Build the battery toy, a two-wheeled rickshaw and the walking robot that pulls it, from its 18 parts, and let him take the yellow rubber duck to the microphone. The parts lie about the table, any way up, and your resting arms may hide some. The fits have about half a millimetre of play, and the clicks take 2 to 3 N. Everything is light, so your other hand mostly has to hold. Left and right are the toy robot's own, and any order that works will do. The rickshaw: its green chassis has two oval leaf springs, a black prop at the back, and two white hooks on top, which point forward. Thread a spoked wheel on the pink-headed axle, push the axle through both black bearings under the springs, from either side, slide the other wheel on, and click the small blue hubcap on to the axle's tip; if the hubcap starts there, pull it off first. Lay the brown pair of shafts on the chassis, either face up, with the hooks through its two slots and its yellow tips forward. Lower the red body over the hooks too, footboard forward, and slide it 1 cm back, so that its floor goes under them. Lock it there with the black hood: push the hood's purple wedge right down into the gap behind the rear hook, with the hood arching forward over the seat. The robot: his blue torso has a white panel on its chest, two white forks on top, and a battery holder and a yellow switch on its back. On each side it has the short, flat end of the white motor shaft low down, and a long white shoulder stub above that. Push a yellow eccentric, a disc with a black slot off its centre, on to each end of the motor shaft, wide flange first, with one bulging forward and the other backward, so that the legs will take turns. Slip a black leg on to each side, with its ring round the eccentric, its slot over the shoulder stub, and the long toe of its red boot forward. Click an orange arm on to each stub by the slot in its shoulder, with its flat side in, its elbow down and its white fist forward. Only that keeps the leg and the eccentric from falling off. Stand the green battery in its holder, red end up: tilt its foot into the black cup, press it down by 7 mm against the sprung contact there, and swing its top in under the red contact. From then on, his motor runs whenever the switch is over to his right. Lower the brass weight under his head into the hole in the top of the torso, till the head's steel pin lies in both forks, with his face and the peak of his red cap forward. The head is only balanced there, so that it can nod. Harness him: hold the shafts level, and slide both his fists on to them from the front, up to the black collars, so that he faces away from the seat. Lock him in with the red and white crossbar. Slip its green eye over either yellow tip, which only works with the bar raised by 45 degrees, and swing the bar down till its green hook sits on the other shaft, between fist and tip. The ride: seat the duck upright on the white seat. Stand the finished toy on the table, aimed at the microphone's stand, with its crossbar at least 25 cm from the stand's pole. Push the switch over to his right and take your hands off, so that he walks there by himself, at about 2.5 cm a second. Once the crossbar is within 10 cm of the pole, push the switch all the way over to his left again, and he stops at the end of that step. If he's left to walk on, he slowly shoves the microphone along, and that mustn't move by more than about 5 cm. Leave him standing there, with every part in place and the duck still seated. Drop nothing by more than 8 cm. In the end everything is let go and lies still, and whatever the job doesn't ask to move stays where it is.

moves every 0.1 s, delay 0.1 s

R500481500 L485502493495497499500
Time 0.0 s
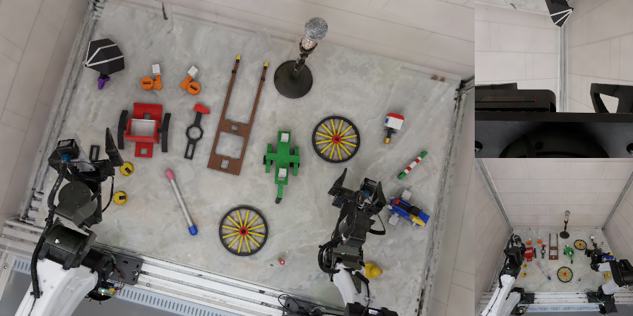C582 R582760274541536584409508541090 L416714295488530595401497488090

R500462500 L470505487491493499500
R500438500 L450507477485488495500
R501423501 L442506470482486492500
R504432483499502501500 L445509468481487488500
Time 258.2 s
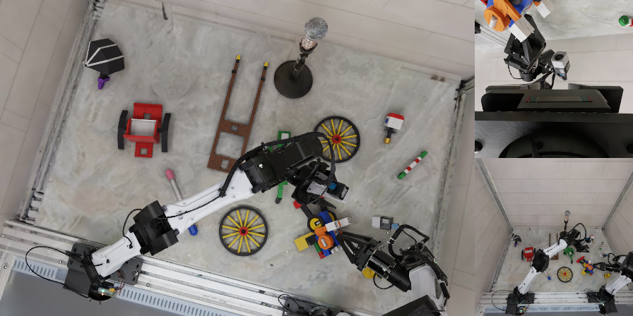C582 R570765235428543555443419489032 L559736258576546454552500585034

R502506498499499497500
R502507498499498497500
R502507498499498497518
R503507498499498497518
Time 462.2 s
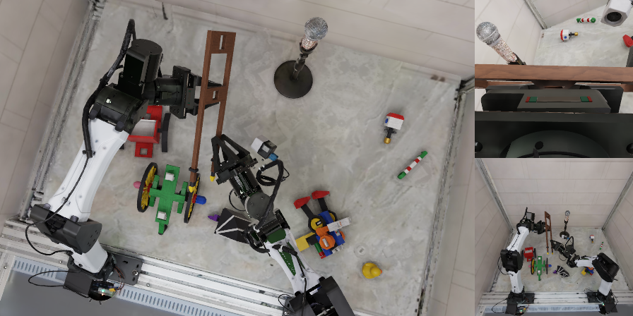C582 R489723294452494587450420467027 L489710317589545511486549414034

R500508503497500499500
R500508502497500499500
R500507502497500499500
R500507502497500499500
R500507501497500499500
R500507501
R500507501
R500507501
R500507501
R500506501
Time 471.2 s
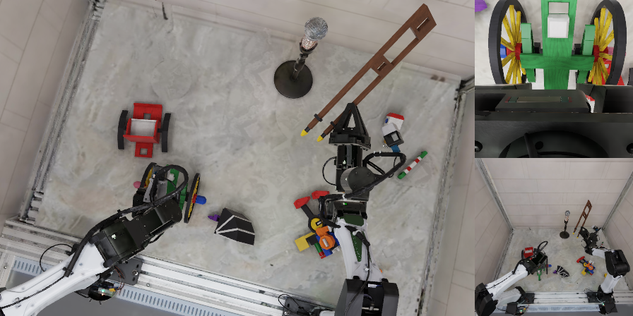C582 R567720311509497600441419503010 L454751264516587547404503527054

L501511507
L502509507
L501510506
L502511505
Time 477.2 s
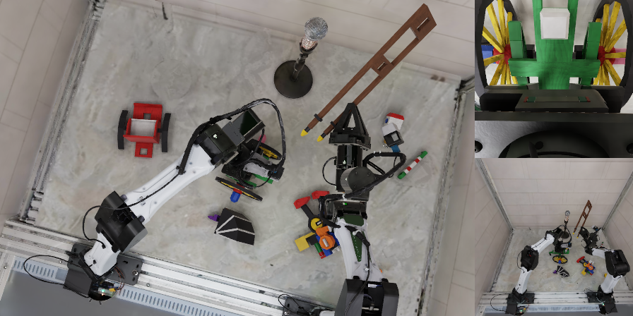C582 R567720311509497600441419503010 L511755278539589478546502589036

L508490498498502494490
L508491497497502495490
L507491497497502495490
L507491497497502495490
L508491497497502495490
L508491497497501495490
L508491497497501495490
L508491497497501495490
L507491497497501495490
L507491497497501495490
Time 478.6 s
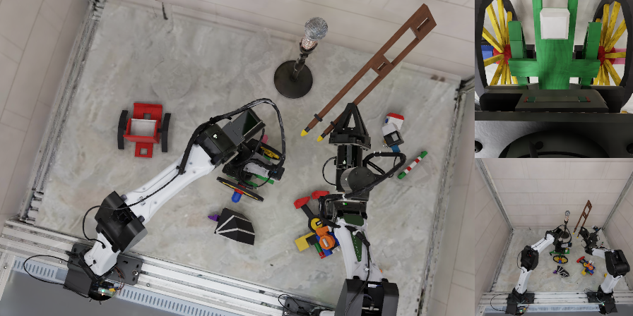C582 R567720311509497600441419503010 L512755278540588477547502588036

L506492499498501496490
L506492499498501496490
L505492500499501496490
L505493500499501496490
L505493500499501497490
L505493499499501497490
L505493499499501497490
L505493500499501497490
L505493500499501497490
L505493500499501497490
L506493500499501496490
L506493500499501496490
L505493500499501497490
L504494500499501497490
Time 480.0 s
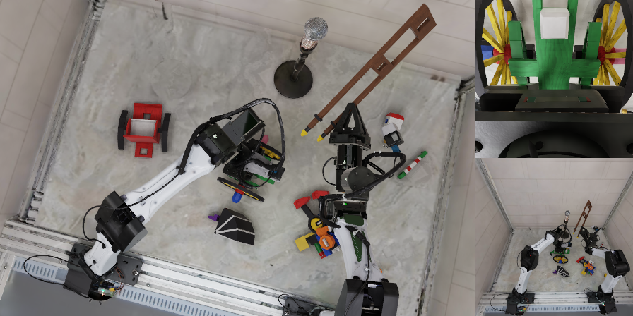C582 R567720311509497600441419503010 L512754278541588476547502588036

L504494500
L504495500
L504495500
L504498500
L504501500
L503504500499501497490
L502506500
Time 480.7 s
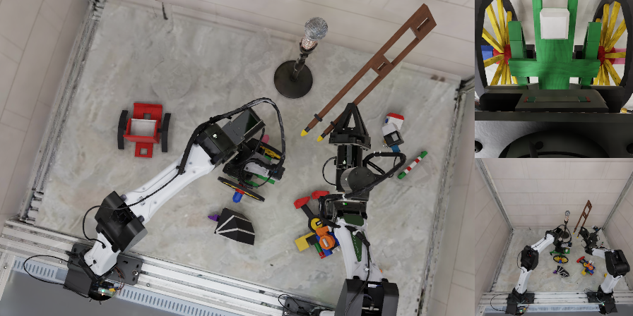C582 R567720311509497600441419503010 L513754278542588476547501588036

L501507499
L502506499
L503505499
L502504498
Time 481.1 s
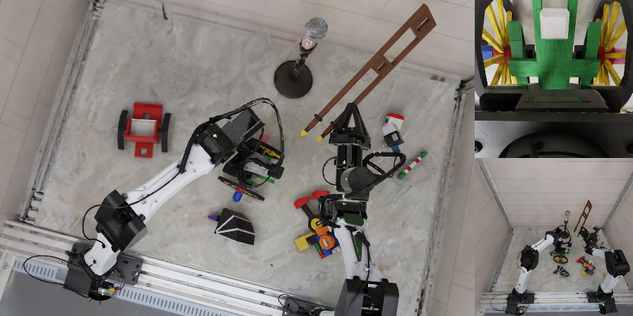C582 R567720311509497600441419503010 L513756279542588477547501588036

L502503498
L502502497
L501502497498501499514
L501502497
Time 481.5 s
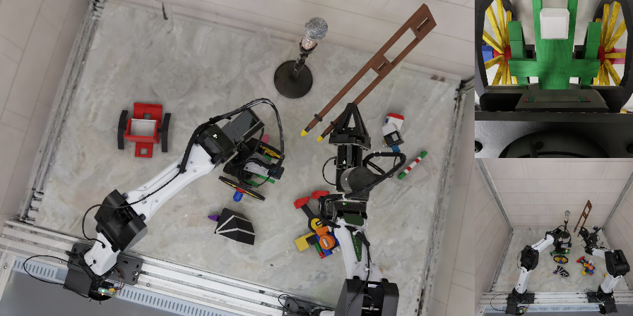C582 R567720311509497600441419503010 L513757279543587477547500588036

L501502497
L500503497498500500489
L499503497498500500489
L499503497498500500493
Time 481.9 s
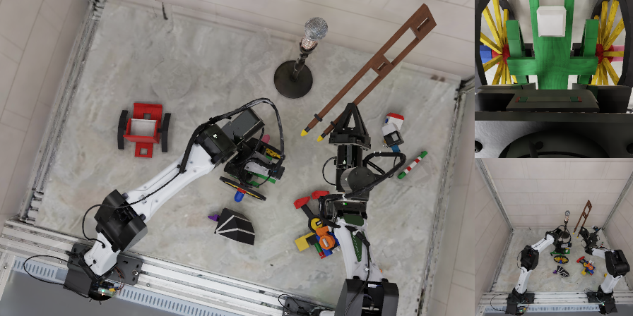C582 R567720311509497600441419503010 L514756279544587477547499588041

L499503497
L498503497
L498502497
L498503497498500501517
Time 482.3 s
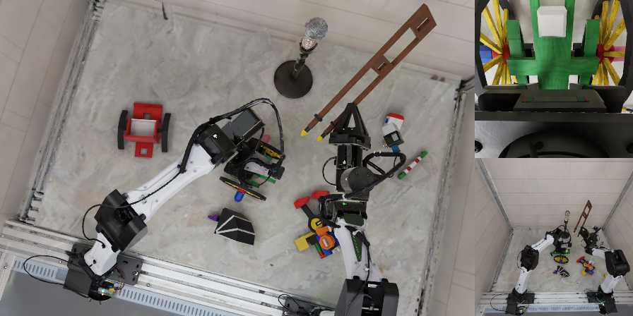C582 R567720311509497600441419503010 L514757279544587476547500588037

L498502497498500501517
L498502498498500501509
L498502498
L498502498
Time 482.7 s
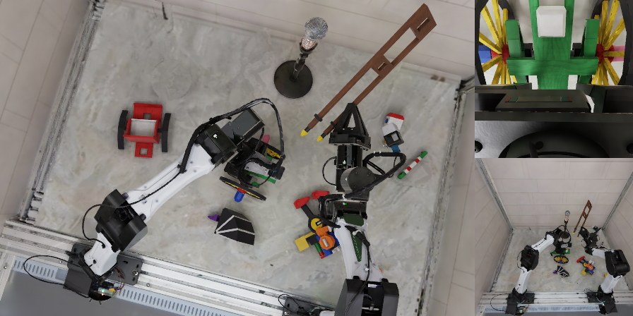C582 R567720311509497600441419503010 L514757279544586476547500588053

L498502498
L498502498
L498502498
L498502498
L499502498
L500502498
L500502499
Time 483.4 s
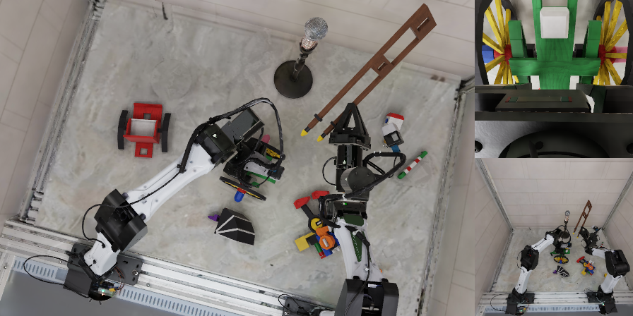C582 R567720311509497600441419503010 L513757278544586475547501588053

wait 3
L497494502
L492487504
L483476511500499500500
L475468516500498500500
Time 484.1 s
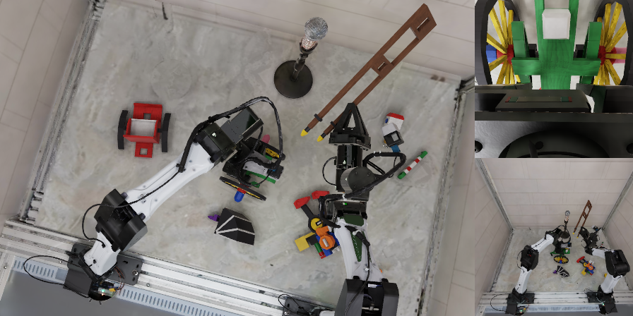C582 R567720311509497600441419503010 L512755279544586475547502588053

L460470531501492500500
L449475542501487500500
L442479549501484500500
L441477550502483499500
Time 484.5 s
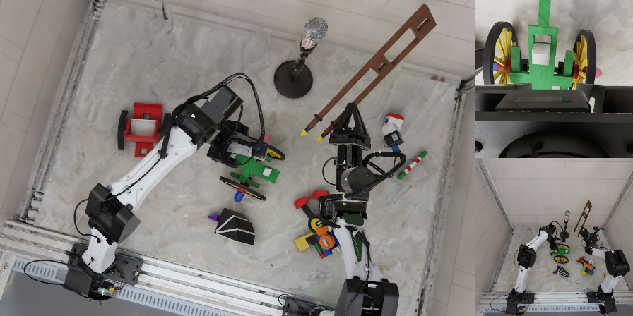C582 R567720311509497600441419503010 L500751291545587479537504593053

L448477543503485499500
L456475537503487498500
L466474530504490498500
L472476526504491498500
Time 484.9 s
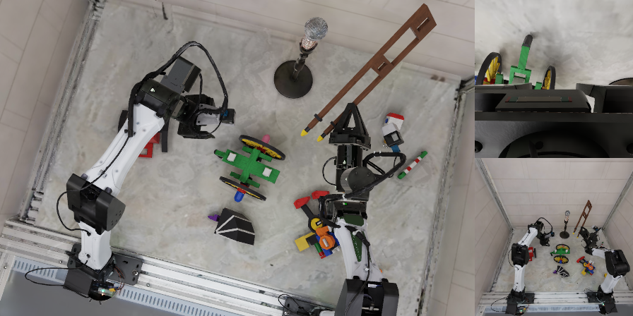C582 R567720311509497600441419503010 L483748308548587487518505598053

L479483518503494499500
L483488513502495499500
L491492506
L496495502
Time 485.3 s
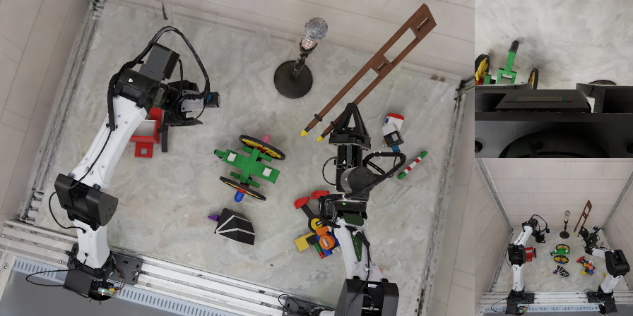C582 R567720311509497600441419503010 L476744314550586493510502599053

L500495500
L501495499
L501495499
L501495499
L501495499
L501495499
L501495499
L501495499
L501495499
L501495500
L500495500
L500496500
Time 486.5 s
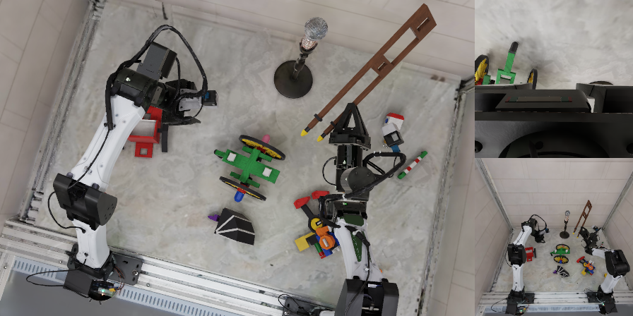C582 R567720311509497600441419503010 L475744315550586494509502600053

L500497500
L501497499
L500497499
L500497499
L500497500
L500497499
L500497499
L501497499
L501497499
L500497499
L500497500
R499498491497495494491 L500497500
R497496481495490488491 L500497500
R494494472493485482491 L500497500
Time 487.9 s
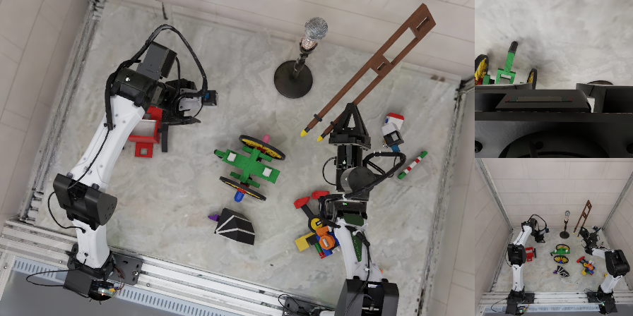C582 R567720311508498600439421503010 L475744315550586494509502600053

R492493467492482479491 L500497499
R488497467490480478492 L501497499
R484505467487478478492 L500497500
R483512466485478478492 L500497500
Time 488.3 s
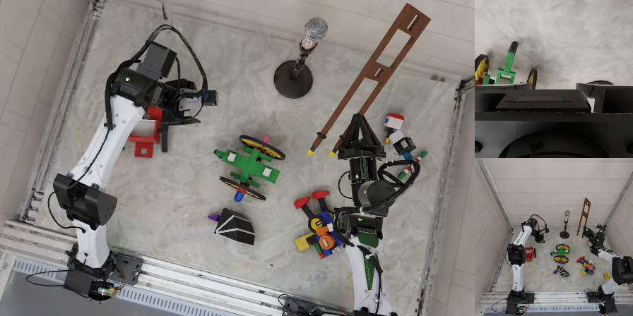C582 R568712302494500600425434496010 L475744315550586494509502600053

R483516465484478478492 L500497500
R483516465484477478492 L501497499
R484513465485477478492 L500497500
R485507465486477478492 L500497500
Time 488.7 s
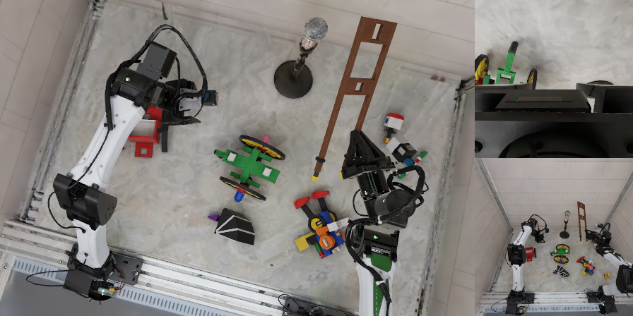C582 R566712293478515596414451488010 L475744315550586494509502600053

R485504464487477478492 L500497500
R484504462487477479492 L500497500
R483506460487477479492 L500497500
R484508458486477480492 L500497500
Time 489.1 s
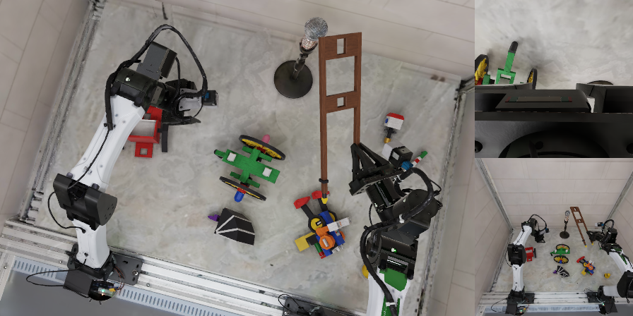C582 R564709285467529590408471475010 L475744315550586494509502600053

R484509456485477481492 L500497500
R484508455485478481492 L500497500
R484509454484478482492 L500497500
R484512453483477483492 L500497500
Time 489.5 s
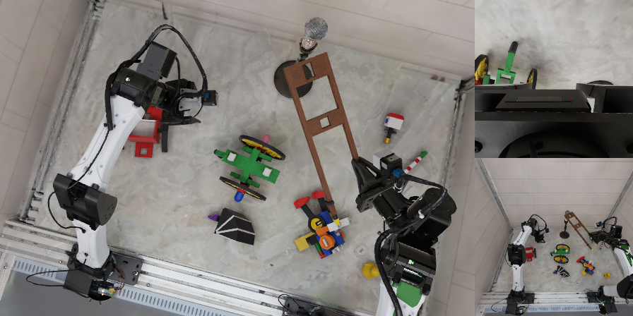C582 R562705276461545580409492460010 L475744315550586494509502600053

R486514453482478483492 L500497500
R486519456481479484492 L500497500
R485522458480479484492 L500498500
R481526467479479485492
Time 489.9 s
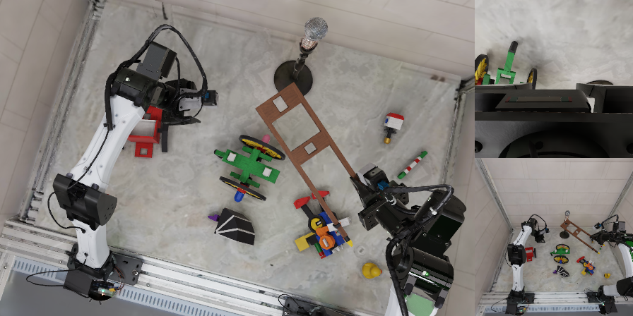C582 R560703267459560568418508444010 L475744315550586494509501600053

R477530475479478485492
R469542493477478488492
R466551507477478489492
R466556519477480491492
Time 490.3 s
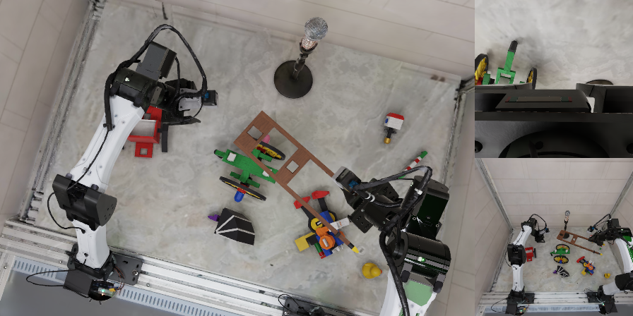C582 R553708266459576551434514426010 L475743315550586494509501600053

R468556524479482491492
R476549518482486493492
R482543509485489495491
R493535496488494498491
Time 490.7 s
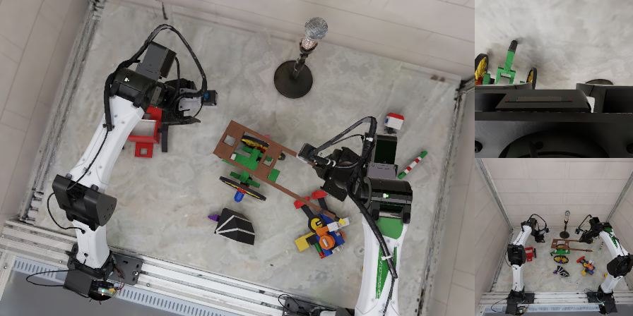C582 R544724277460586531451509413010 L475743315550586495509501600053

R498529489491497500491
R499521486492498501491
R497516485492499502491
R496508486493499503491
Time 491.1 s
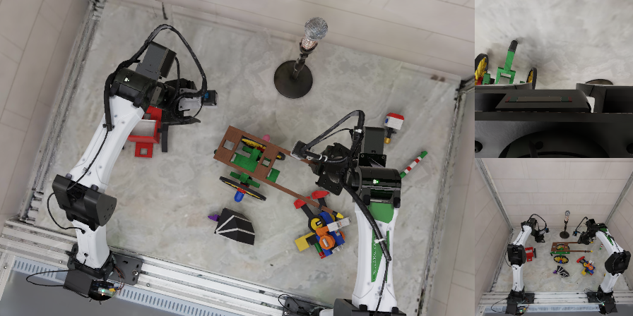C582 R544731279462589527455508411010 L475743315550586495509501600053

R496507485493500503491
R495508484492500503491
R495508483492500503491
R495507483492500503491
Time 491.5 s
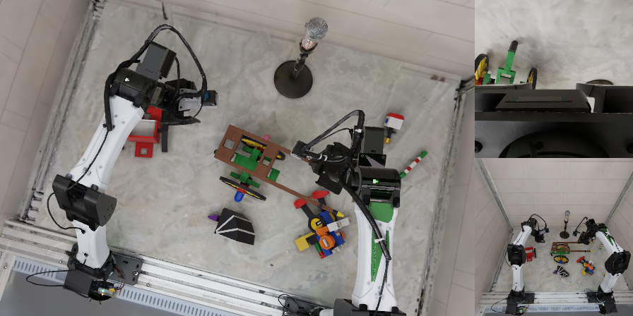C582 R544731280463588528455509411010 L475743315550586494509501600053

R495507483491500503491
R495506482491500503491
R495506482491500504491
R495506482491500504491
R495506483491500504491
R494506482491500504491
R494506482491500504491
R494506482491500504491
R494506482491500504491
R494506482491500504492
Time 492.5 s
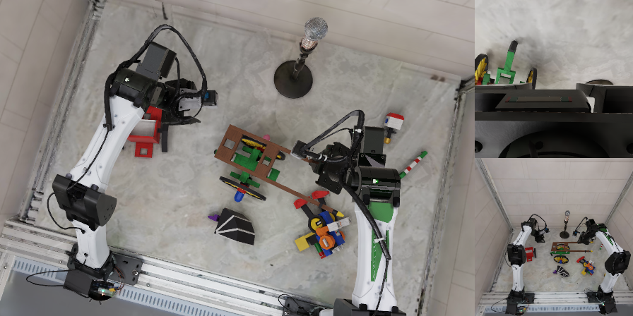C582 R544732280463589528455509411010 L475743315550586494509501600053

R494506483492500504491
R495504486494500503491
R496500491496499503491
R496497494498499502491
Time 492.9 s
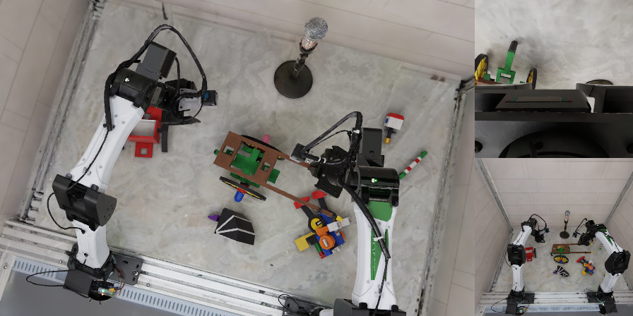C582 R544734277462590523455504411010 L475743315550586494509501600053

R496497496
R496496497
R497496498
R497496498
R498500497
R499503497
R499503497
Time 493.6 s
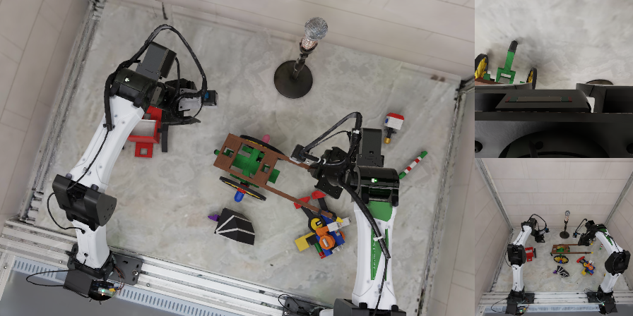C582 R544734276462590521455502411010 L475743315550586494509501600053

R498503498501499503491
R499502499502499503491
R499502499502499503491
R500501499502499502491
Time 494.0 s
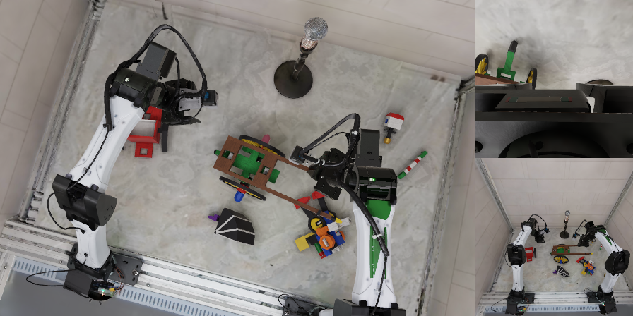C582 R543737275461590520455501411010 L475743315550586494509501600053

R500501499503499502491
R499500499503499502491
R499499498502499502491
R499498499
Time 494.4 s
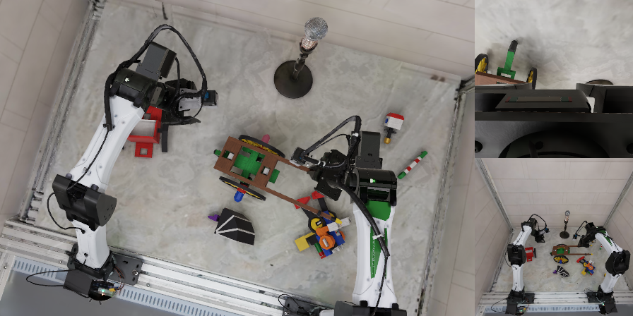C582 R544738275460589521456501410010 L475743315550586494509501600053

R499497499
R499497499
R499497499
R499497499
R499497499
R499497499
R499497499
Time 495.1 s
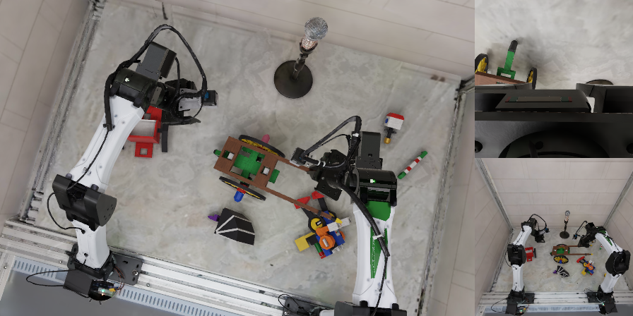C582 R544738275460589521456502410010 L475743315550586494509501600053

R499498499
R499498499
R499498499
R500499499
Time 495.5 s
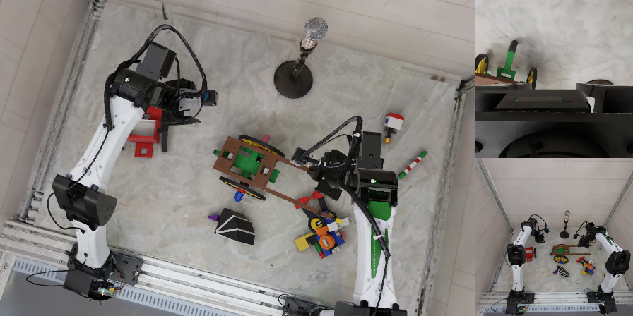C582 R544738275459589522456502410010 L475743315550586494509501600053

R500499499
hold
hold
R500499498
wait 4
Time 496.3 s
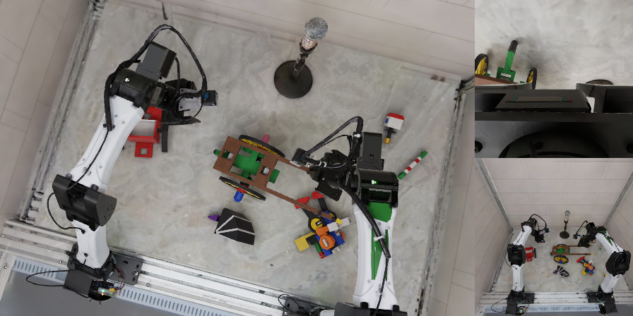C582 R544738275459588522456502410010 L475743315550586494509501600053

hold
hold
hold
hold
R500499501
R501499501
hold
R501499501
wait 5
R500499502
R500499502
R500499502
R500499502
R500499502
R500499502
hold
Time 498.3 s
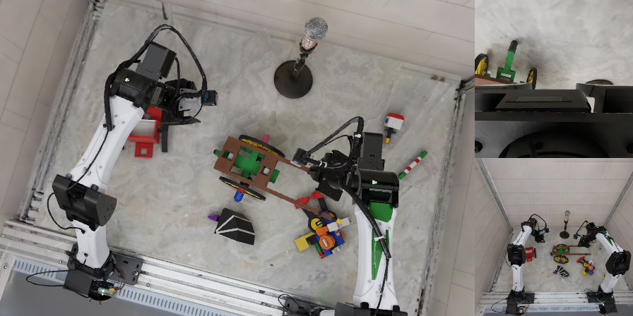C582 R544738275459588522456502410010 L475743315550586494509501600053

hold
R500502501
R500502500
R500502500
R500502500
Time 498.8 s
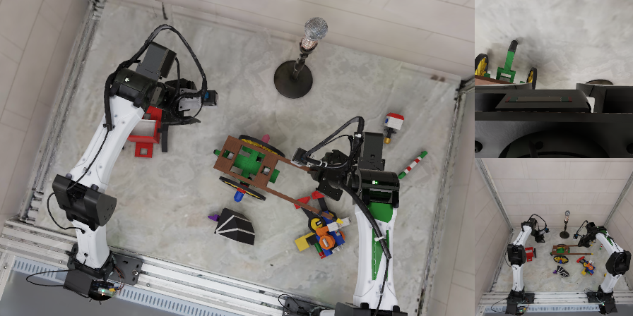C582 R544737275459588522456502410010 L475743315550586494509501600053

R500502500
R500502500
R500502500
R500502500
R500502501
R500502500
R500502500
R500503500
R500503500
R500503500
R500503500
R500503500
R500503500
R500503500
R500503500
R500503500
R500503500
R500503500
R500502500
R500503499
R500502499
R500502499
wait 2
R501503499
R501505499
R502508499
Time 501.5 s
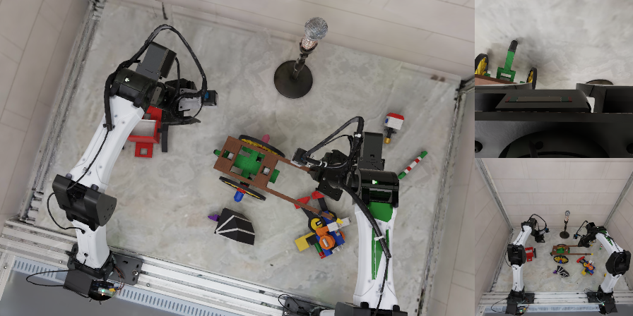C582 R544738275459588522456502410010 L475743315550586494509501600053

R502509499
R503510499
R503509499
R503508499
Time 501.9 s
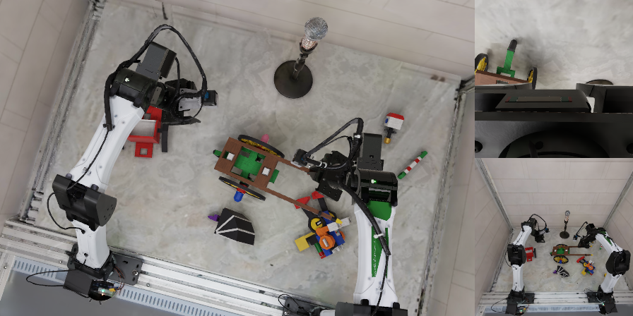C582 R545741275458588521456501410010 L475743315550586494509501600053

R503507499
R503507498
R504507498
R503503499
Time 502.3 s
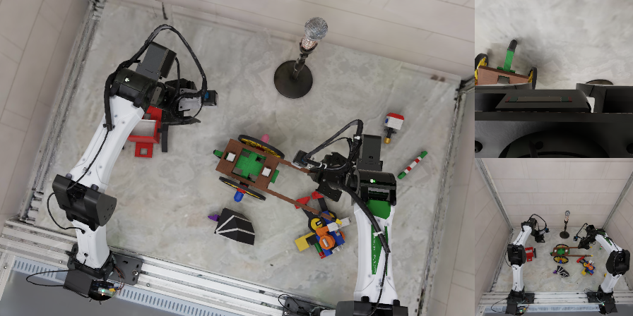C582 R545744275458588521456501410010 L475743315550586494509501600053

R502501498
R503500498
R503499498
R503499498
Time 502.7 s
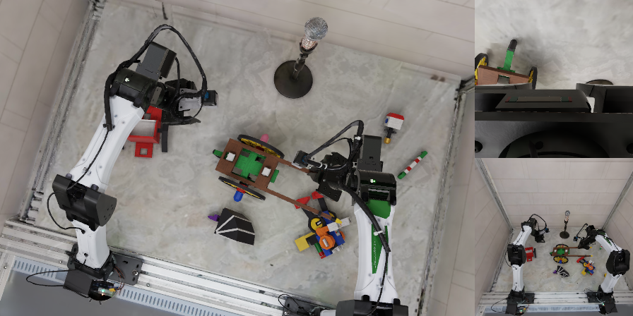C582 R545745275457588522457501410010 L475743315550586494509501600053

R503499497
R503499498
R503499498
R503499498
R503499498
R503499498
R503499498
R503499498
R502499498
R502499498
R502499498
R503499499
R502499499
R503499499
R502499499
R502499499
R502499499
R502499499
R502499499
R502499499
R502499499
R502500499
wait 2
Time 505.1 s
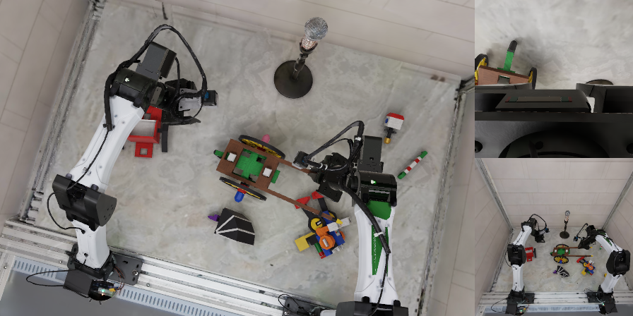C582 R546745274458588522457502410010 L475743315550586494509501600054

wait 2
R501501499500500501491
R502502499
R502503499500500502491
R502503500501499503491
R501503500501499503491
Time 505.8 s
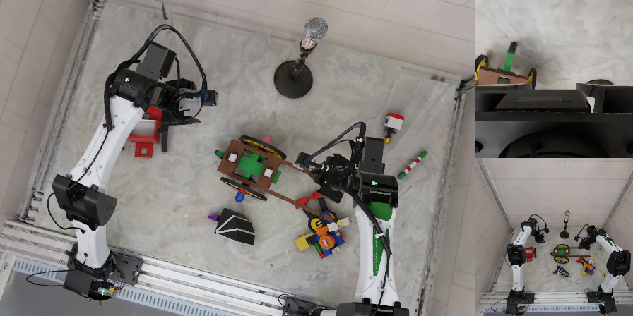C582 R546745274458588522456502410010 L475743315550586494509501600054

R500502500
hold
hold
hold
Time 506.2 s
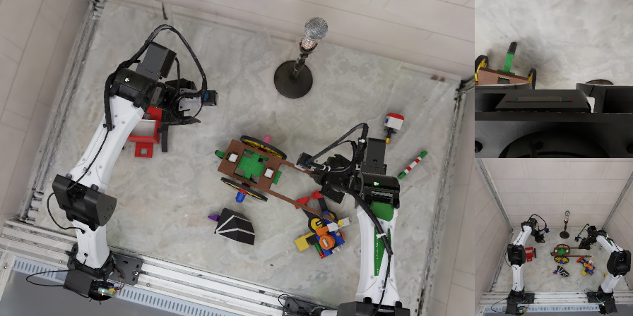C582 R547745274457587523456502410010 L475743315550586494509501600054

L496501499494491503500
L491503497489482506500
L486504495484473510500
L481506495482466512500
L478506493481462514494
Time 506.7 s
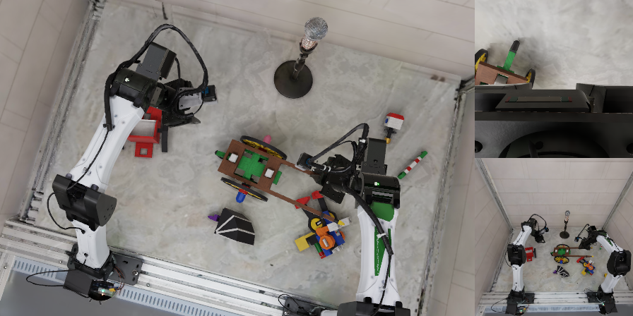C582 R547745274457587523456502410010 L473744315548588493494511599054

L476505493481459515494
L477503494482457515495
L476503494483456515500
L475504493484456515500
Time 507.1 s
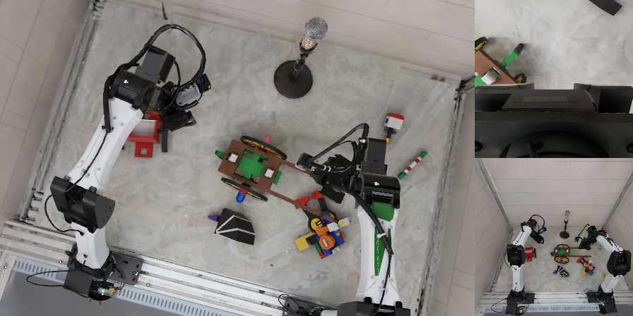C582 R547745274457587523456502410010 L468746313539592492457525587047

L475504494485455515500
L475504494487455515495
L475504494488454515495
L474504494489454515495
